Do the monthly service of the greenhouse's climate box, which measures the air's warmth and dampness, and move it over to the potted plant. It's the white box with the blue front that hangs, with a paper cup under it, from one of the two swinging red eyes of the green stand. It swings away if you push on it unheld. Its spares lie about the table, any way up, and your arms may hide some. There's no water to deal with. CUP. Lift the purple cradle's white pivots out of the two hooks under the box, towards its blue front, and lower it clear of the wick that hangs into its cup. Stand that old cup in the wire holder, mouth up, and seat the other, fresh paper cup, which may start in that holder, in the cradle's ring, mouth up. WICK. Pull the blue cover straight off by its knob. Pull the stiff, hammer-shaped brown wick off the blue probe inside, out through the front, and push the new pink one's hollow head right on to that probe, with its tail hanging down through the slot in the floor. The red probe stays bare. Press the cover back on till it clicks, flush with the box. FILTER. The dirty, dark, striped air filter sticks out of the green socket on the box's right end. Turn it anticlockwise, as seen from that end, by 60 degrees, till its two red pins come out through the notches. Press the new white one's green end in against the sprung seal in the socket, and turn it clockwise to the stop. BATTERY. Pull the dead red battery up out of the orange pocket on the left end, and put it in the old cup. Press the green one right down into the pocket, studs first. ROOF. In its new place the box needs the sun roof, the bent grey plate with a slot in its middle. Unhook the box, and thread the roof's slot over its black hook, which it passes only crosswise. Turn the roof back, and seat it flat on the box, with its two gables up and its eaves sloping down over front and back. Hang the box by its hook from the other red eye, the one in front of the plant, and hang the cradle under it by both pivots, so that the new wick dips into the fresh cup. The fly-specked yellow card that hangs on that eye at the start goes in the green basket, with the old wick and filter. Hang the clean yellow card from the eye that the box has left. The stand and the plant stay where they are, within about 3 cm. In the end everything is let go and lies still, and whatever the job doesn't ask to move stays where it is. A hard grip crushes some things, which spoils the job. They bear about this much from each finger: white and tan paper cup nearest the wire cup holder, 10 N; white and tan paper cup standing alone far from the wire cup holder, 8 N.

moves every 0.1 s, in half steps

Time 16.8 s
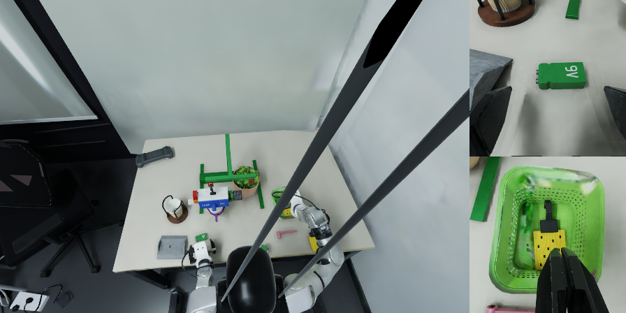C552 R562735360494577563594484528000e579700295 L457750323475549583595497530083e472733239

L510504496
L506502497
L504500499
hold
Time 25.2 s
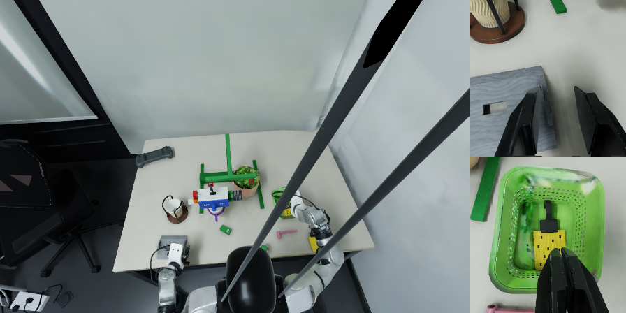C552 R562735360495577563595484528000e579700295 L441745319516556581599496484029e447722236

L415494474489486499500
L413498476489484499500
L412498480487484501500
L416500484487484501500
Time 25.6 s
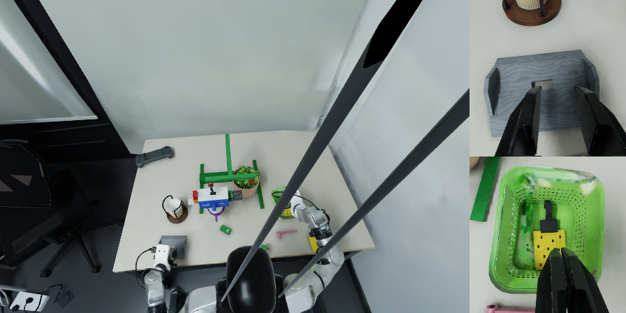C552 R562735360495577563595484528000e579700295 L427745316509562578600496491029e443719237

L441498489492488500500
L451500493493490498500
L455500495492490500500
L452498498492490500500
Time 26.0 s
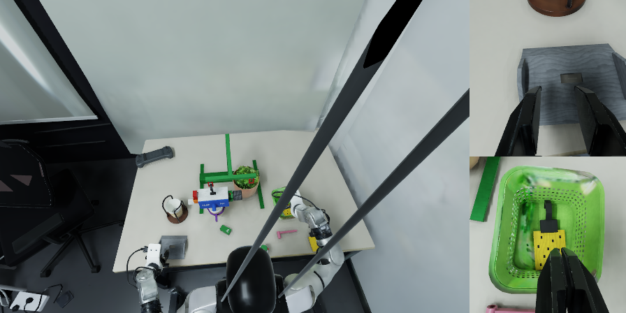C552 R562735360495577563595484528000e579700295 L419746315506567574600496496029e440717240

L459498497494492500500
L465498497494492500500
L470498497496494501500
L473496497496494501500
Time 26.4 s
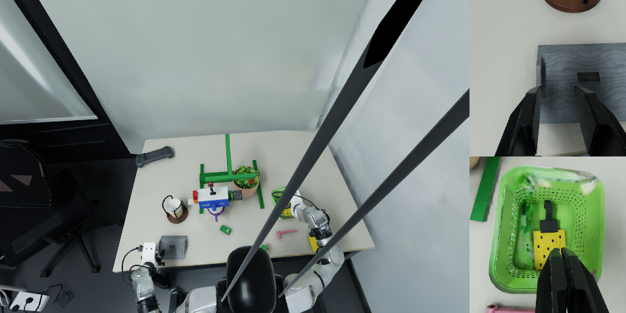C552 R562735360495577563595484528000e579700295 L415746315504569572600495499029e438715242

L475498496497494500500
L475498496496494501500
L476498497
L482496498
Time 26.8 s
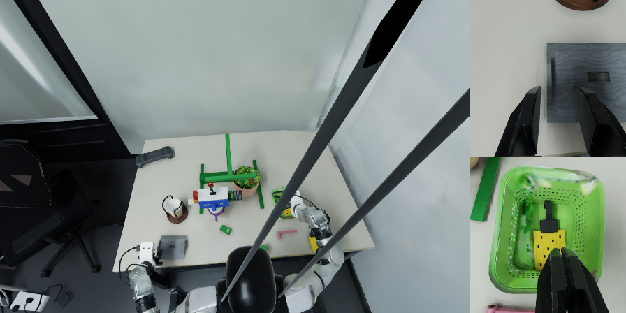C552 R562735360495577563595484528000e579700295 L412747315503570571600494502029e437715243

L486496496
L490494498
L490494498
L490494498
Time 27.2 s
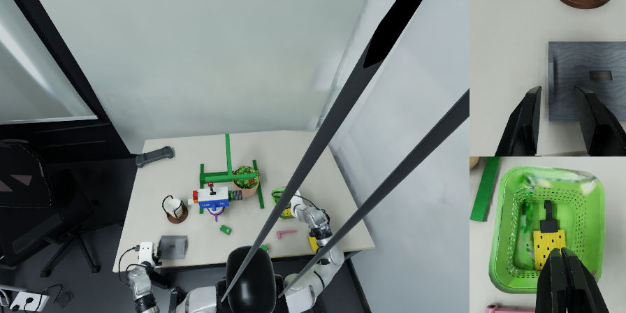C552 R562735360495577563595484528000e579700295 L412747315503571571600494502029e436715244

L490494498
L493494498
L496496498
hold
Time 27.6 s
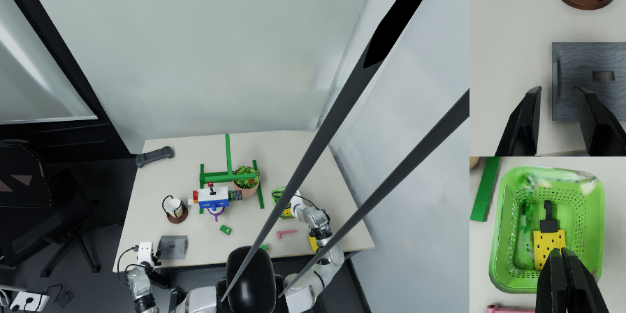C552 R562735360495577563595484528000e579700295 L411746315502571571600495502029e436714244

hold
hold
L499510511
L500518521
L497526524
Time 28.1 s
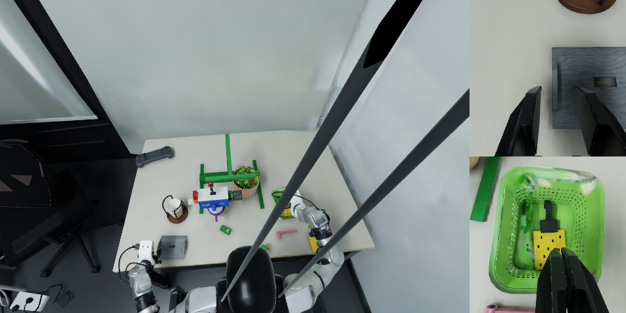C552 R562735360495577563595484528000e579700295 L411747317502570572600495502029e436715245

L498522513
L500518508
L501516510
L501516513
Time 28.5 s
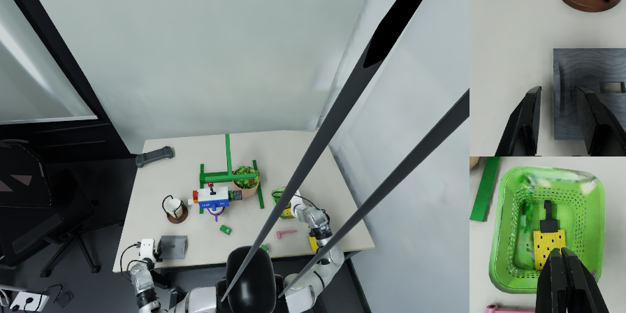C552 R562735360495577563595484528000e579700295 L410750320502570571600496502029e436716248

L501518513
L501518513
L501518513
L501514507
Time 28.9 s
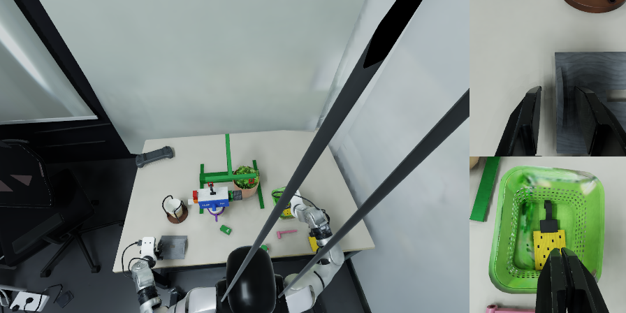C552 R562735360495577563595484528000e579700295 L410752322501570571600496502029e436717250

L503510503
L504506502
L504504502500500500471
L504504502500502500471
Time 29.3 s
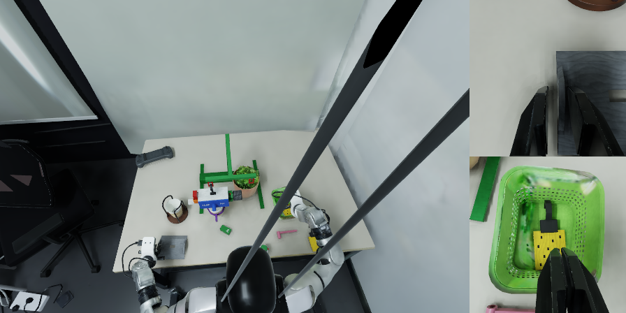C552 R562735360495577563595484528000e579700295 L410752322501571571600496502016e436717250

L506504503500502500485
L504504502
L503504500
L501504499
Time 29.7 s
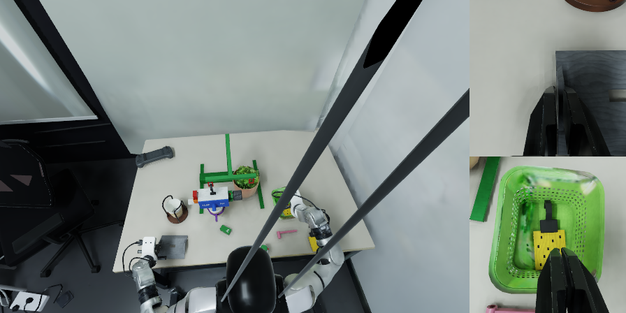C552 R562735360495577563595484528000e579700295 L410752322501570571600497501005e436717250

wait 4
L503470500
L504438502
L529452511499490499496
L553480522500482497496
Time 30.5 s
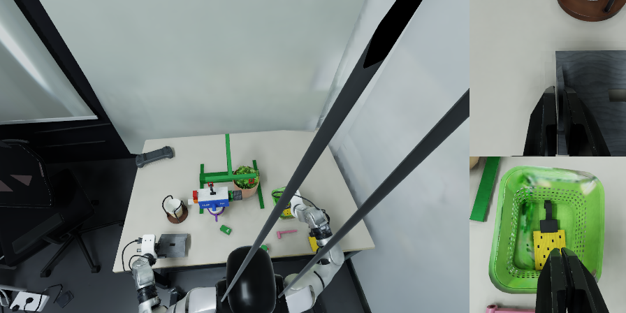C552 R562735360495577563595484528000e579700295 L413748323499572569600496506005e436717250

L564510520496480496496
L563502510497474500496
L566494502500468503496
L571482492503462503496
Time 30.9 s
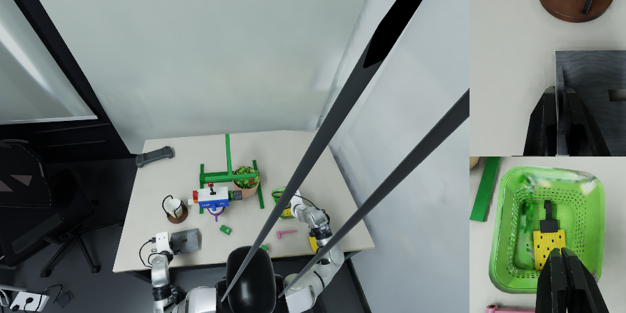C552 R562735360495577563595484528000e579700295 L424750324488573567597494524005e444726253

L562472488503462506496
L566476481503462506496
L569480475500464506496
L557484483501478504496
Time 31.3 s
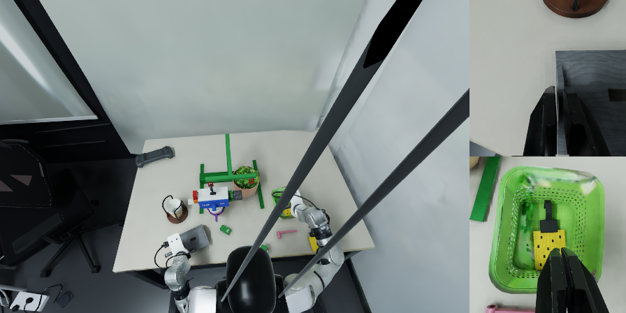C552 R562735360495577563595484528000e579700295 L435747321470572562588496547005e459736259

L557488494503486503496
L551496497504486504496
L555500499503490503496e541508482
L540496499504490507496e520502474
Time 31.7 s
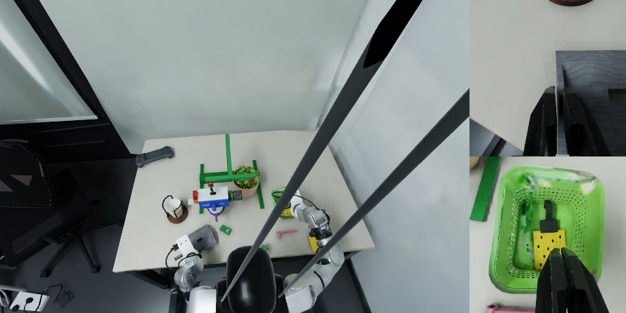C552 R562735360495577563595484528000e579700295 L441748318462572558582498557005e467738258

L532494503506496503496
L529500509507500499496
L514506506
L512512505e482494474
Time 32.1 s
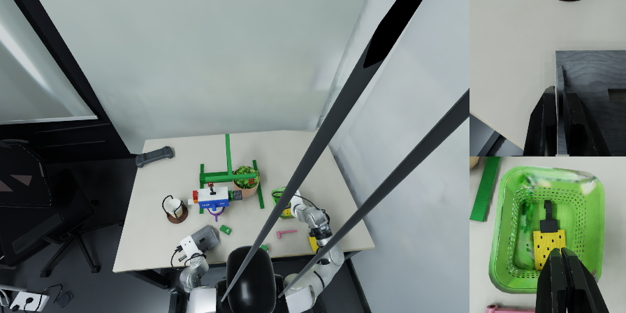C552 R562735360495577563595484528000e579700295 L444749318460571558581498559005e468737254

L511512506e479494476
L512512508
L515514508
L510510505
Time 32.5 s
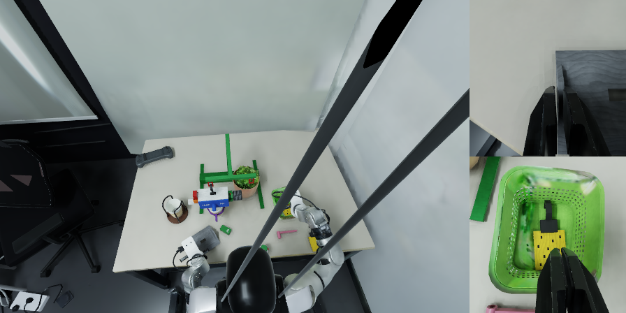C552 R562735360495577563595484528000e579700295 L445752318460571558581497558005e466737251

L508504503
L508500503
L507500502500502500514
L507500502500502500512
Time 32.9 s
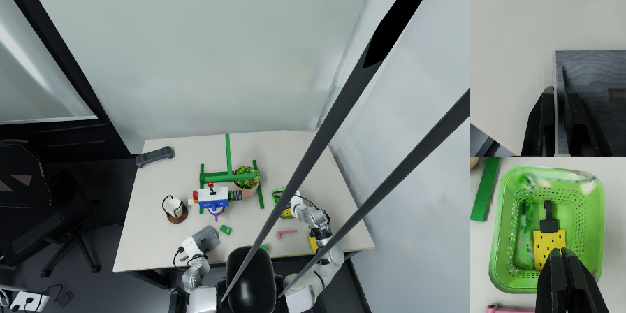C552 R562735360495577563595484528000e579700295 L445752318460571559581497558011e466736250

L507498502500502500509
L506498503
L504498502
L504498502
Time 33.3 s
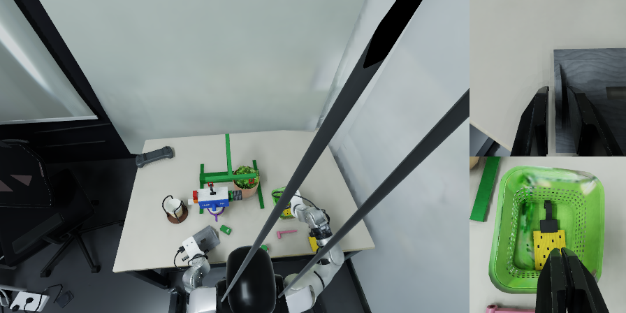C552 R562735360495577563595484528000e579700295 L446752319461571559581497558016e466736250

hold
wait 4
L512476486501504504500
L523452471504506507500
L526452472503508506500
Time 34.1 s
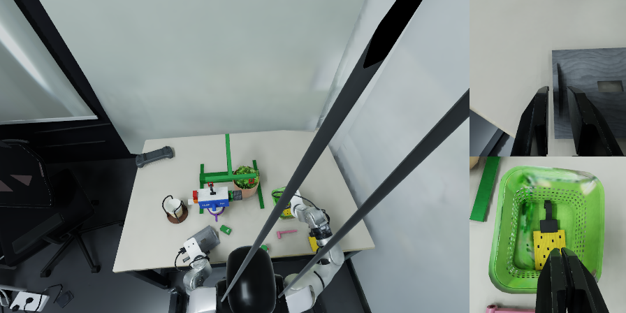C552 R562735360495577563595484528000e579700295 L448747316459569561582499557016e466736250

L515464492505516514500
L502476511506522524500e450486483
L499476523510528532534e432478478
L500478527513528532534
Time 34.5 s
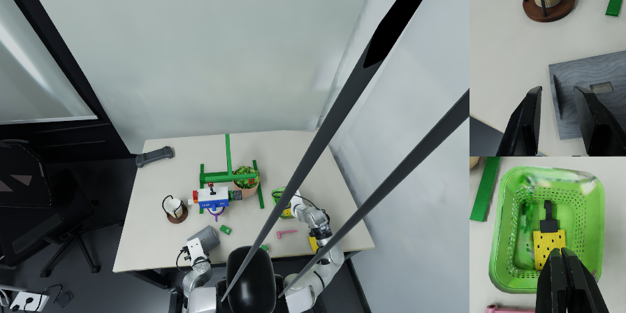C552 R562735360495577563595484528000e579700295 L450741318459560569589509544037e460734248

L500480527513528529522
L496478528513526532505
L493476528513526532500
L492478526511526533500
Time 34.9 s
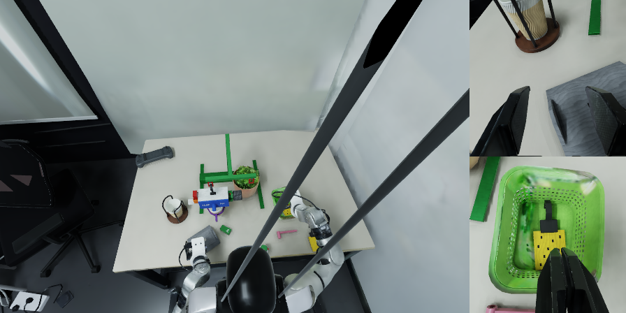C552 R562735360495577563595484528000e579700295 L451737323463547580593523529050e451730247

L490478525512526535500
L492478526514526533500e448458499
L490478528514526533500e450456502
L490476528514526533500
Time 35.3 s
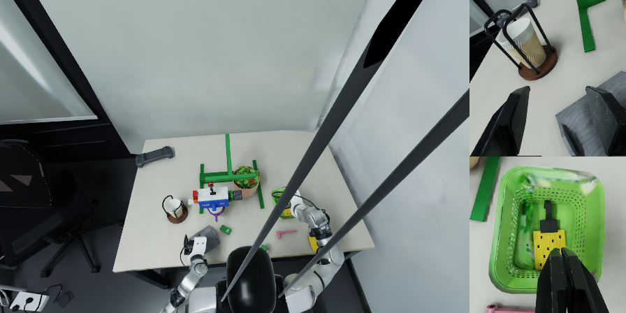C552 R562735360495577563595484528000e579700295 L452734327470534589590540515050e442723247

L490476528514526533500
L489474526514526536500
L487472528514526536500
L487472528514526536500
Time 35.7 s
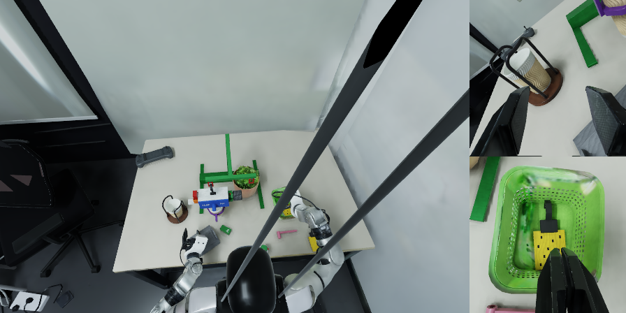C552 R562735360495577563595484528000e579700294 L452730331481523595583556503050e436717248

R474488492508494500500e508498490 L489474526514524530500
R446476482517488504500e511506485 L489476524513520529500
R422466473522482507500 L489478521511518525500
R440474481515486505500 L488484514509512519500
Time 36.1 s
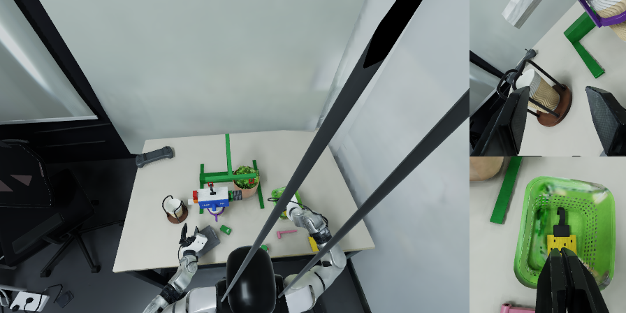C552 R555731358490572569593481532000e580701292 L452728334491516598575567496050e433712250

R440468484518486505500 L489480515509512519500
R436470480520486504500 L489478518509514522500
R421464475525482507500 L486476521510516526500
R443474482517486507500 L488478516510510520500
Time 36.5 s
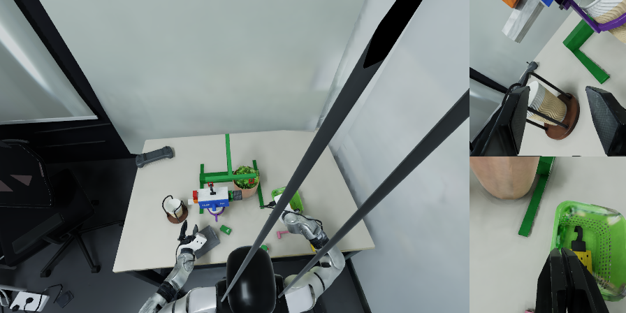C552 R544726355483562576590479538000e580703292 L453726335498512599567574492050e432710251

R444474480517486507500 L488478516510510520500
R440472479518486505500 L489476518512514522500
R424466472522482507500e477530513 L486476521511516525500
R446478479515488505500e481524512 L488480516509512519500
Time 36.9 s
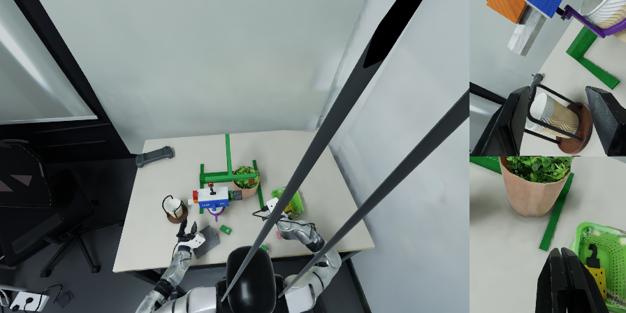C552 R533720352474553581587477543000e578706293 L453724337506508600559580490050e431708253

R447476480517488504500 L488480516509512519500
R446472479520488501500 L489480518510514523500
R424468472522482504500 L488476519511516527500
R446480479515488502500 L487482515507510520500
